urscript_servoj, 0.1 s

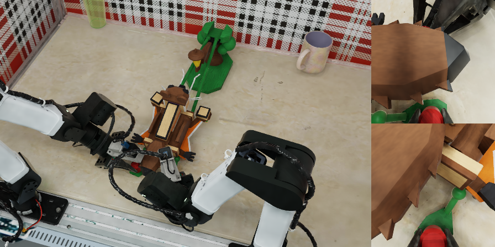R joints 82 91 25 15 44 33, 158 -26 27, 76 35 -55, 48 -87 12, 24. L joints -35 76 22 -2 34 59, 166 76 30, 6 -72 -69, -96 15 -23, 24. Camera -397 -216 952, 62 17 -77, 27 -96 0
servoj([1.4293, 1.5812, 0.4303, 0.2647, 0.7724, 0.5793]) # right
rq_move(191) # right
servoj([-0.6035, 1.3305, 0.3910, -0.0425, 0.6000, 1.0260]) # left
rq_move(191) # left

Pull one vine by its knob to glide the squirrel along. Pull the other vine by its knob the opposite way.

servoj([1.4276, 1.5491, 0.4352, 0.2257, 0.7670, 0.5811]) # right
rq_move(201) # right
servoj([-0.5917, 1.3139, 0.4009, -0.0799, 0.6134, 1.0329]) # left
rq_move(200) # left
